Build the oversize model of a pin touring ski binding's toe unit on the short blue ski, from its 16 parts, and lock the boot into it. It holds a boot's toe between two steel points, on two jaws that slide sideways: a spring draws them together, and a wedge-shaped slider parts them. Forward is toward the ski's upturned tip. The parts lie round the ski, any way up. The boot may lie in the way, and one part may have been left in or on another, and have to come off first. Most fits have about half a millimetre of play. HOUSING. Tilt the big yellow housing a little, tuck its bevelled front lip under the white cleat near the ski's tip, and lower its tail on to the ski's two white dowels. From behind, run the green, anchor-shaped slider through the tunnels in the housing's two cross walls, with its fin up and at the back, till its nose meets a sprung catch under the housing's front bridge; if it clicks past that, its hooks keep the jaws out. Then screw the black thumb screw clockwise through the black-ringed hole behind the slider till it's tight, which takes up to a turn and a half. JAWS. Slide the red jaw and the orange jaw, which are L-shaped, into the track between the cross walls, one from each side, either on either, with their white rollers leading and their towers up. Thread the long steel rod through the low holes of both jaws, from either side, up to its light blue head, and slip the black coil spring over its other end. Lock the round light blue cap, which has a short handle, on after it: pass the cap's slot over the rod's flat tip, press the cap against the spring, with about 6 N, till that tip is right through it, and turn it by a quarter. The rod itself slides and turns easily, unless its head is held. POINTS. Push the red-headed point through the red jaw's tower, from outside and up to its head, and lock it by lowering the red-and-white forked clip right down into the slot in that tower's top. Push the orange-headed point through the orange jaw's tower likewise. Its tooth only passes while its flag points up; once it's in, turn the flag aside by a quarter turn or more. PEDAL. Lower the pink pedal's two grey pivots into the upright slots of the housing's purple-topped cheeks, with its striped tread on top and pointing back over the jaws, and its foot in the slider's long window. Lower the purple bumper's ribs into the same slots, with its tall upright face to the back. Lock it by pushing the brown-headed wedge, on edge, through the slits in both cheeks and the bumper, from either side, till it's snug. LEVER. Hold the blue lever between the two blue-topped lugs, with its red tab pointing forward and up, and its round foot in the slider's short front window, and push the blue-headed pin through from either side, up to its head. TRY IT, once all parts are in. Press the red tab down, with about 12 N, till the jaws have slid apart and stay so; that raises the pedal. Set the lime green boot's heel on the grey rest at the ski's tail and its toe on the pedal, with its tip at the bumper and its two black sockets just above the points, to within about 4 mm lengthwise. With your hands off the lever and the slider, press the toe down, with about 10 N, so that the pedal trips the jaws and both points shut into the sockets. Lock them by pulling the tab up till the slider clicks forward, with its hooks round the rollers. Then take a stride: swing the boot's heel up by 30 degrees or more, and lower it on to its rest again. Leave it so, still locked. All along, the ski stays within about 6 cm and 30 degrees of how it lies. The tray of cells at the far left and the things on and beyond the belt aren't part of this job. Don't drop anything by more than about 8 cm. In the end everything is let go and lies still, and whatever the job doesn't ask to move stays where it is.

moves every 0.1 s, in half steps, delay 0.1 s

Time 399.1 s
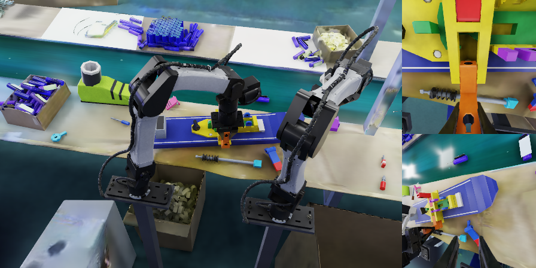C548 R585697452465581547586547482028 L524725446501600504600499506021

L503492546512500500490
L503492544512500498490
L503492546512500498490
L503492548512498498490
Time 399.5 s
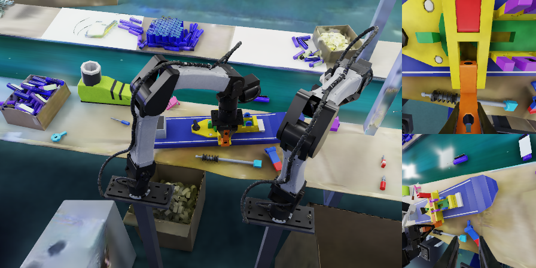C548 R585697452465581547586547482028 L523725448500600504600499505021

L504492552512498498490
L502492552512498498490
L502492552512498498490
L504492552514498498490
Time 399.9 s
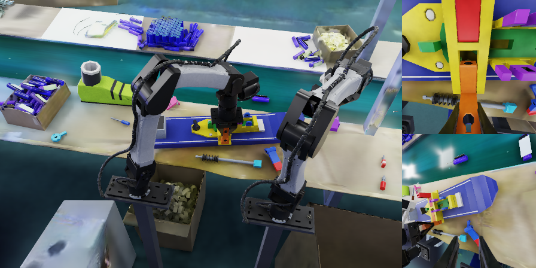C548 R585697452465581547586547482028 L523725451501600503600499505021

L502492554514498500490
L502492552514498500490
L504492550514498500490
L505490546516498498490
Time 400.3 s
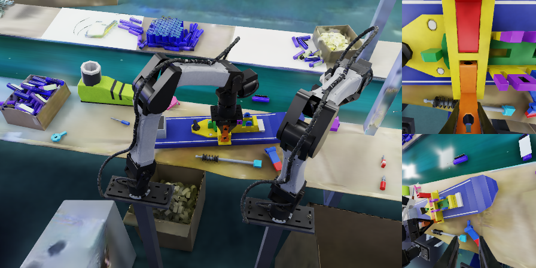C548 R585697452465581547586547482028 L523725454500600503600499506021

L504490542516498498490
L504490538516498498490
L504490538516498498490
L504490538514498498490
L504490538514498498490
L505490536514498498490
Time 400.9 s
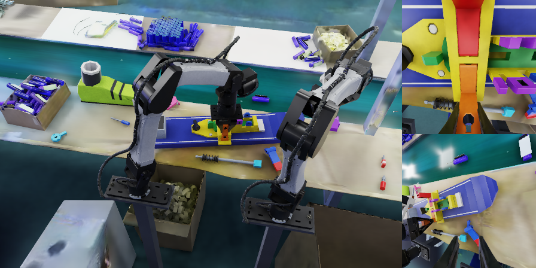C548 R585697452465581547586547482028 L523725454501600503600499505021

L505490534514498498490
L505492532514498498490
L505492532514498498490
L502496516508498499490
L500500500500500500490
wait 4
L500500502500500500514
L500500502500500500511
L500500502500500500510
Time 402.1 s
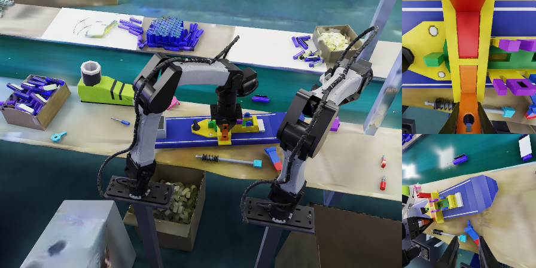C548 R585697452465581547586547482028 L523724458501600508600498507032

L502500484492502501500
L504502473490504500500
L502502473488504500500
L498504476488502502500
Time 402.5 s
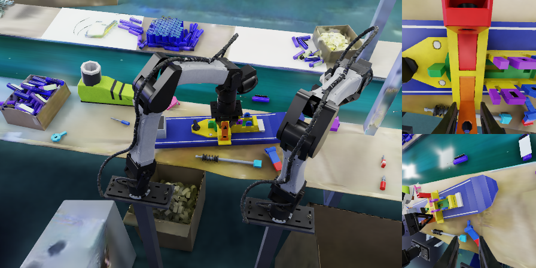C548 R585697452465581547586547482028 L523724458501600508600498507032

L499504478490502502500
L500502486494502501500
L501500492
hold
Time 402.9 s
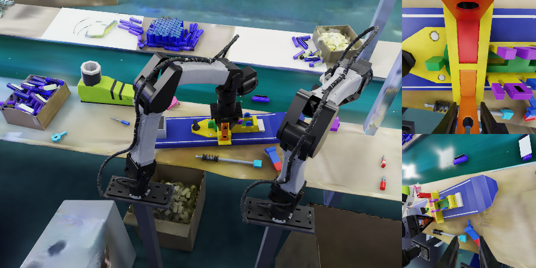C548 R585697452465581547586547482028 L523724456501600504600499506032

hold
hold
hold
R489510494492512503516 L500486500502500500516
R480520487485524506516 L500472500502500500516
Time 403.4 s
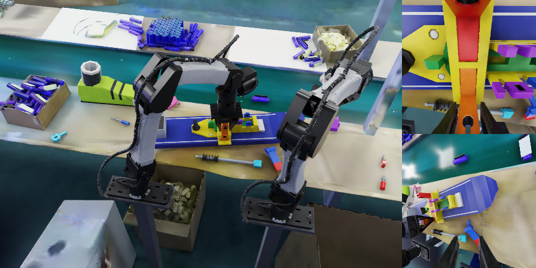C548 R585697452465581547586548481036 L523724456501600504600499506039

R461540472471544510509 L498456500502506500509
R445550460461560512500 L498446498502512498500
R433564447448584516500 L489440494502534498500
R430576440438604520500 L482434489504552497500
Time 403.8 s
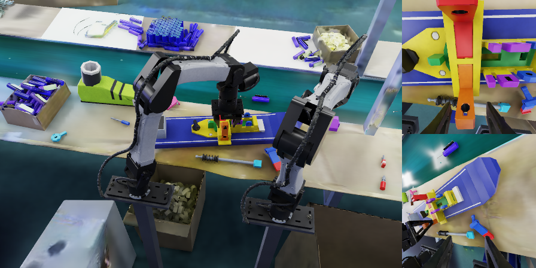C548 R574706446470588536572546449044 L524718455501600504600499497048

R430586436430616521500 L466434473505576495500
R432590436428624521500 L450436461507592495500
R441582442432620516500 L428456442507612493500
R447574447437616514500 L412478428506626497500
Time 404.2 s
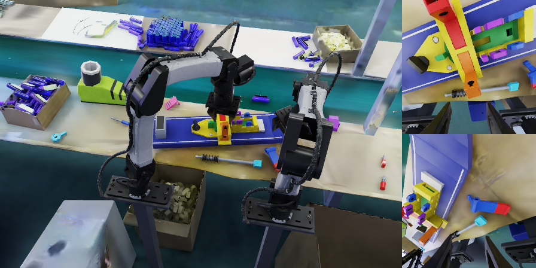C548 R561718436473595517538527411044 L518710451505600505592497461048

R459560458449600510500 L414514428506638497500
R464556463455588507500 L426536436507646495500
R478550475466562503500 L453562459507642493500
R485544484478542501500 L481576481506634489500
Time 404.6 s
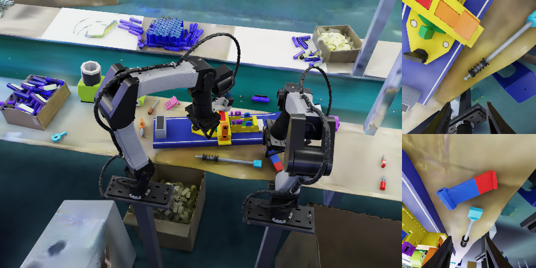C548 R553727431472596505494504400044 L501717437504600499539497408048

R497530490488526498500 L506572501508616485500
R499520492493514497500 L515566506507600483500
R501512494495506497500 L522552509507572483500
R502510490495502497500 L522544511506548485500
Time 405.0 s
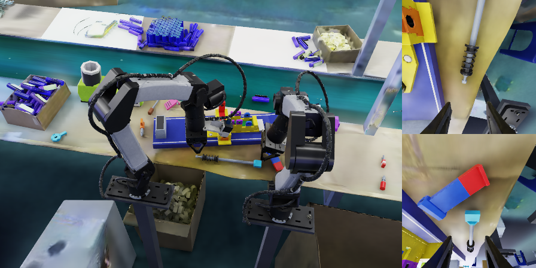C548 R553729432472596506486502401044 L501726436506600497497497400048

R502510488495500497500 L520528511504528487500
R502510486495500497500 L516516510504514489500
R502508488 L513506506502506490500
R503506491 L509506503501502492500
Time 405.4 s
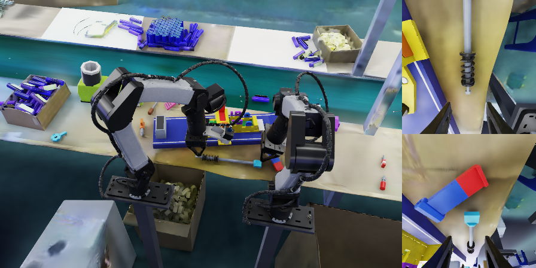C548 R553730430473596504486500401044 L502729437509600498485499401048

R503502495 L506504501499500492500
L504504501499500494500
L504502501
L504500501
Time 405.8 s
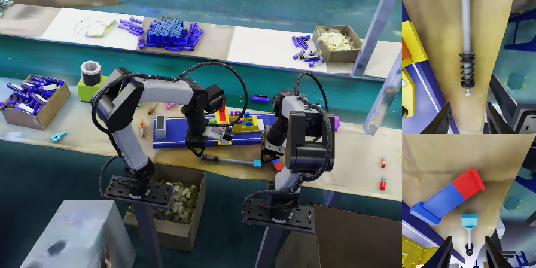C548 R553731430474596503486500401044 L502730437510599497484499401048

hold
hold
hold
hold
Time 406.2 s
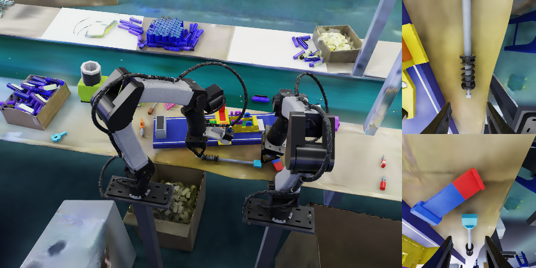C548 R553730430474596504486500401044 L503730437511599497484499401048

hold
hold
hold
hold
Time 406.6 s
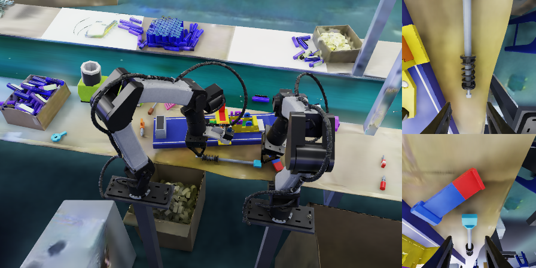C548 R553730430474596504486500401044 L503730437511599497484499401048

hold
R496512499 L506510499500498502500
R494522499 L512522500499498506500
R490532502 L512534500
R489536510 L510542500499498506500
R490536516 L506542501
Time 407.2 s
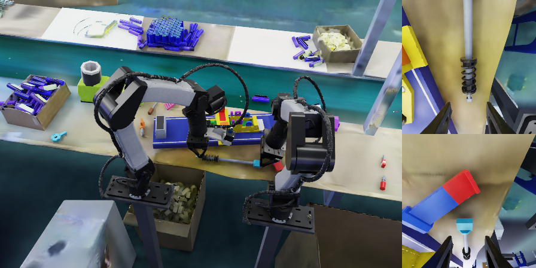C548 R552734428474596502487499401044 L504733437510599496485498401048

R490536516 L506538501
R493528517 L509534503
R494524517 L509528503
R496516515 L507522503
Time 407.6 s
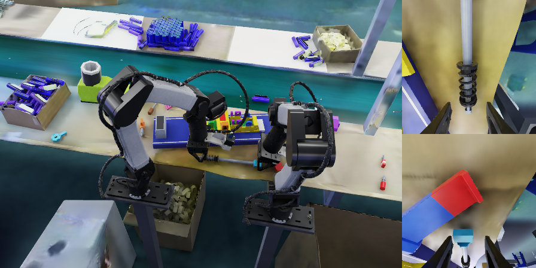C548 R551739429474596503487499401044 L504738437510599496485498401048

R496514513 L504518501
R498508510 L502514500
R497506509 L502512500
R499506506 L500512500
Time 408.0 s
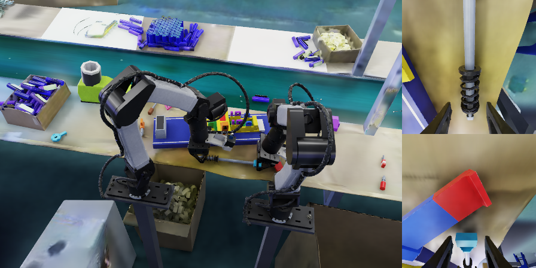C548 R551740429474596504487500401044 L505739437511599497485499401048

R499506504 L500512498
R499504504 L498510498
R498502502 L498508498
L498504500
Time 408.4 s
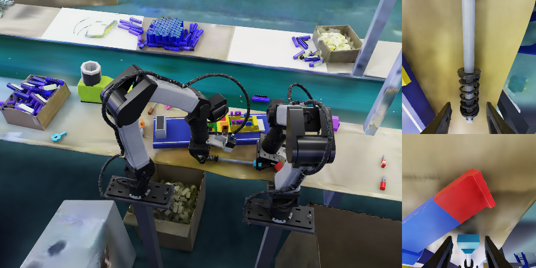C548 R550741430474596504486500401044 L505740437510599497485498401048

hold
R502500500500500502460 L498502500500500500460
R502500500500500502460 L500500500500500500460
R500500500500500502476 L500500500500500500472
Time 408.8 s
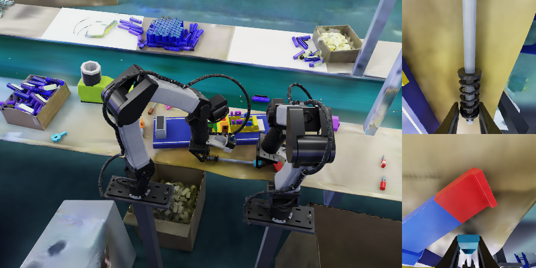C548 R550741430474596504485500401025 L505740437509600497486498401023

R500500498500498502475 L500500500500500500478
R500500498500498502475 L498500500500500500478
L500500500500500500478
hold
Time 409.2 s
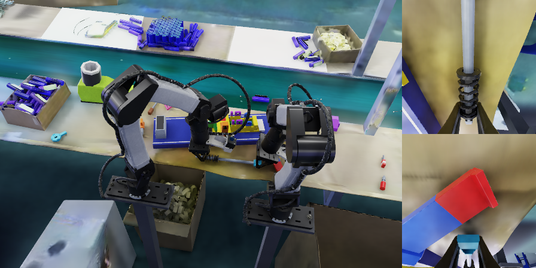C548 R550741430474596504486500401026 L505740437509600497486498401023

hold
hold
hold
hold
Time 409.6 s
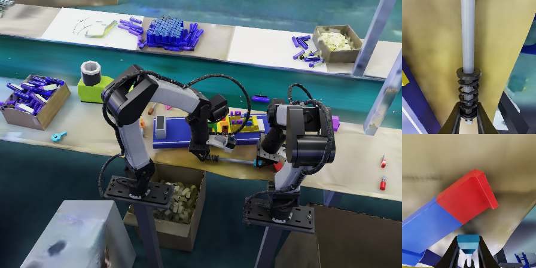C548 R551741430474596504486501401026 L505740437509600497486499401023

L498500500
hold
L496500501
L494500501
L492500501
L490500500
L484500502
L478498503
L478498503
L472498504
L466498505
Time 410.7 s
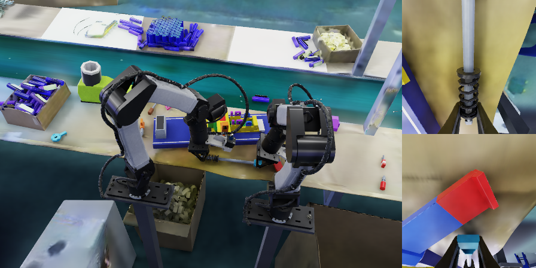C548 R551741430473596504486501401026 L505740437513599496486498401023

L464498505503502506490
L462498506503502508490
L460498506503502508490
L462498506503502508490
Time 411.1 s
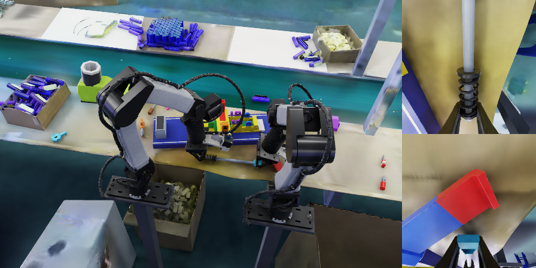C548 R551741430473596504486501401026 L502740437513599496486498401023

L464498505503502506490
L467498507503502506490
L469498507503502506490
L465498507503502508490
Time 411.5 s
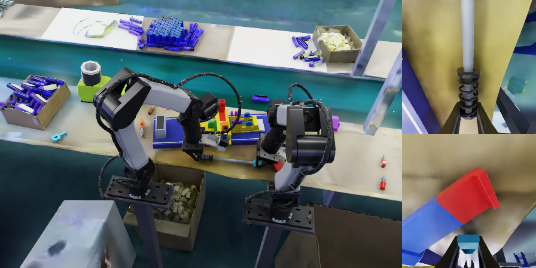C548 R550741430473596504487501401026 L499740438513599495486497401023

L467498507505502507490
L469498507505502505490
L467498507505502505490
L467496507503502506490
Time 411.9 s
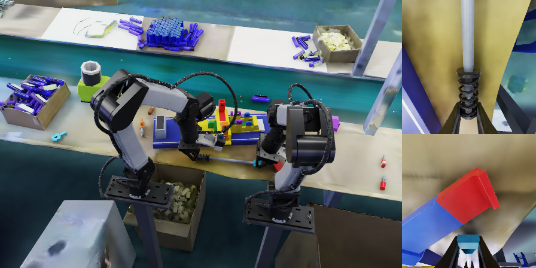C548 R550741430473596504487501401026 L496740438513599496486498401023

L471496506503502506490
L471496506503502506490
L471496506
L473496506
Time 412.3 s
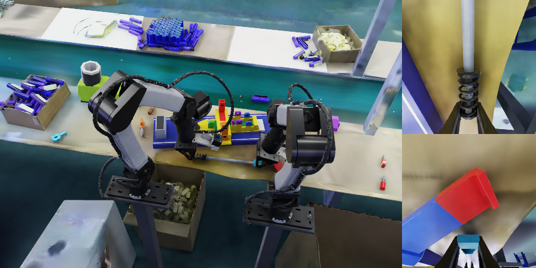C548 R550741430473596504486501401026 L494740439512599496486498401023

L473496506
L472496504
L472496504
L474496504
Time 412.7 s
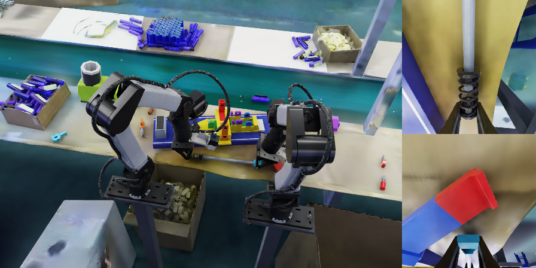C548 R550741430473596504486501401026 L491740439511599496486498401023

L474496504
L475496506
L481496505
L486496504
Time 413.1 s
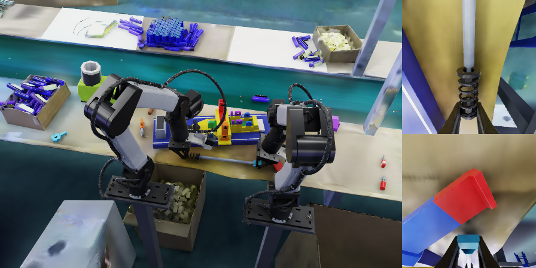C548 R550741430473596504486500401026 L489740439511599496486498401023

L490496503
L490496503
L490496502
L490496502
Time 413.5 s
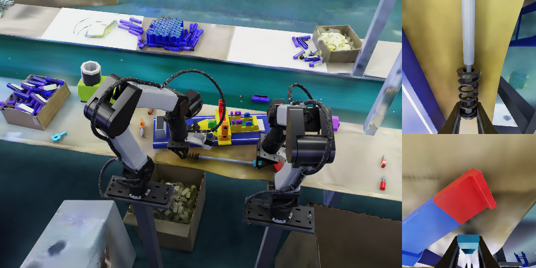C548 R550741430473596504486500401026 L488740439510599497485498401023

L494496503
hold
L503498504
L504498501
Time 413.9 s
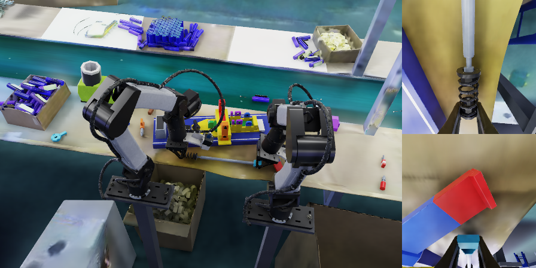C548 R550741430473596504486500401026 L487740439509600497485498401023

L504498501
L504498501
L504498501
L505498503
L505498503
L505498503
L504498501
L504498501
L504498501
L503498504
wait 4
L494498503
L484498504
L484498504
L482502501
L483504496
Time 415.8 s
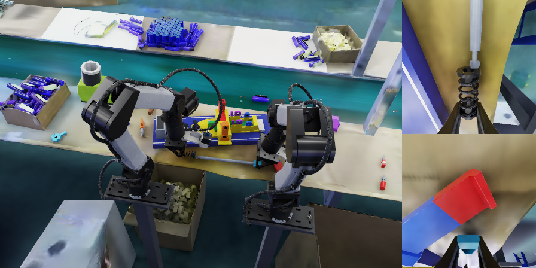C548 R550741430473596504487500401026 L485739441510599499487500401023

L481508493
L476510491496504503490
L474512488494504503490
L474512486494504503490
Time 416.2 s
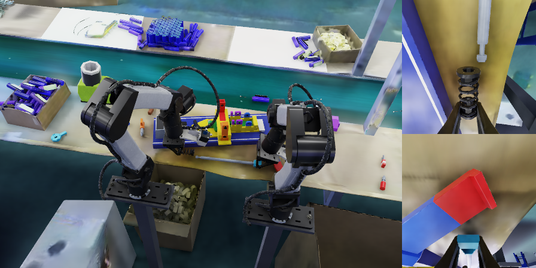C548 R550741430473596504487500401026 L483738443511599501487502401023

L479514481492504503490
L485512480492504503490
L487512480492504503490
L487512480492502503490
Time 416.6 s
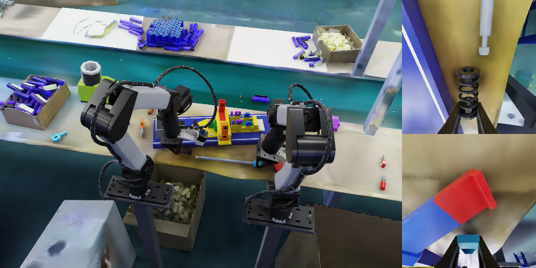C548 R550741430473596504487500401026 L483738443511599501486502401023

L487512480492502503490
L489510481492502503490
L494506487
L497504490
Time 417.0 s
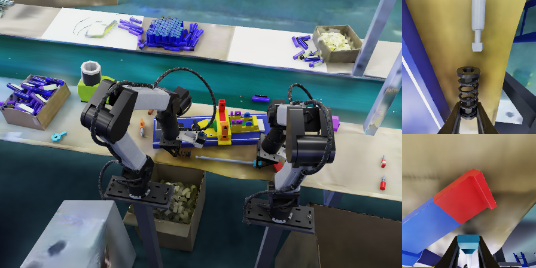C548 R550741430473596504487500401026 L481740442510600499485500401023

L499502492
L499502494
L499502494
L499502494
L499502494
L499502496
L499502496
hold
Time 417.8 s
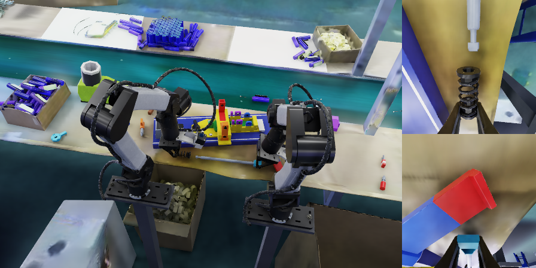C548 R550741430473596504486500401026 L481740441510599498485499401023

R500500500500500500514 L500500498500500500514
R500500500500500500514 L500498500500500500514
R500500500500500500512 L500498500500500500512
R501500504 L503496508
R501500506 L505496509
